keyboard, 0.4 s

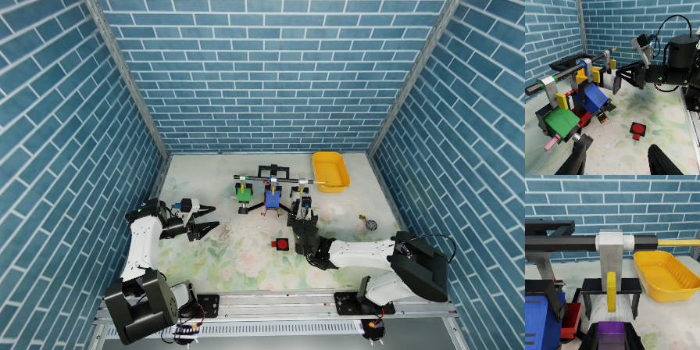R 149 690 435, 7 11 99, 100 -1 -7, 22. L -154 630 342, 93 12 35, 35 -1 -94, 55. Camera 877, 1 77 64, 100 -1 0

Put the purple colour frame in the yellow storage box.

R> r3 x2
